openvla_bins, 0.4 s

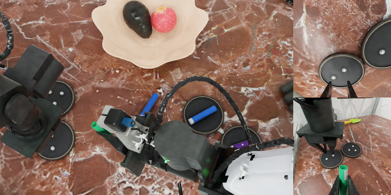R -77 62 645, -86 -25 45, 41 -85 32, 14. L -200 78 696, 2 34 94, 50 -82 28, 24. Camera 718, -1 -35 -94

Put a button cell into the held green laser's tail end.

128 129 128 128 128 128 19 128 128 128 128 128 128 64
